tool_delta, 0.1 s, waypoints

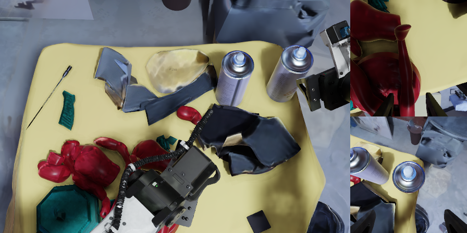R 289 750 383, -28 73 62, 91 1 41, 93. L -8 846 150, 7 98 17, 96 -1 -29, 43. Camera 953, 0 93 37, 100 0 0

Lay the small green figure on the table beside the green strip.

R500500501500500501501 L538484456502497500507
